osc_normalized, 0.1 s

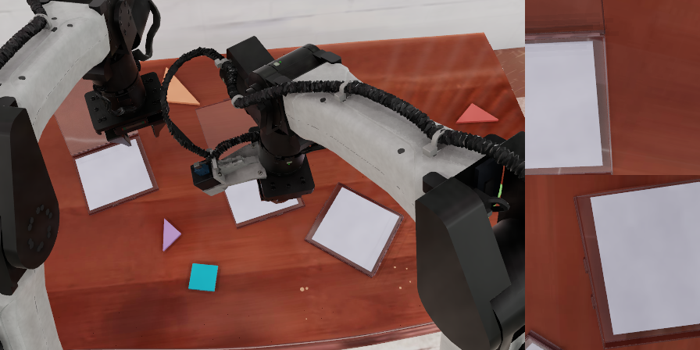R 313 -24 83, 4 4 -100, 98 21 4, 37. L 399 180 85, 1 -1 -100, 38 -93 1, 38. Camera 4 -2 705, 46 0 -89, 0 -100 0

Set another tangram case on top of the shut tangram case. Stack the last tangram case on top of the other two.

[-0.001, 0.017, 0.000, -0.003, 0.002, 0.037, 0.23, 0.000, -0.002, 0.000, 0.000, 0.000, 0.000, 0.16]
